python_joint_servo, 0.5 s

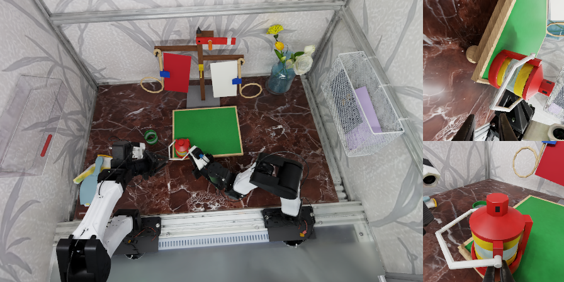R joints 65 109 33 65 22 3, 254 74 111, 74 65 -16, 66 -75 1, 8. L joints -5 54 30 -28 40 -57, 226 175 131, 41 -68 -61, 40 -46 79, 26. Camera -135 4 987, 45 -2 -89, -7 -100 -1
right.servo_j([1.126, 1.898, 0.583, 1.132, 0.391, 0.055])
right.gripper.move(0.008)
left.servo_j([-0.087, 0.941, 0.522, -0.491, 0.700, -0.987])
left.gripper.move(0.026)

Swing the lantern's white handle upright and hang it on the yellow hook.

right.gripper.move(0.000)
left.servo_j([-0.099, 0.959, 0.518, -0.455, 0.699, -0.998])
